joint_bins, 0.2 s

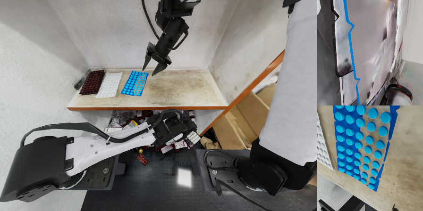R joints 25 124 98 -57 -35 24, 357 46 455, -14 57 -81, 2 -82 -58, 43. L joints -62 207 131 37 -38 -115, 342 -192 21, 84 -25 -49, 45 -18 87, 27. Camera 1 1 688, 58 1 -81, 0 -100 -1

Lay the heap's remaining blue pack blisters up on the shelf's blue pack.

128 128 128 128 128 128 118 129 128 126 130 129 129 78
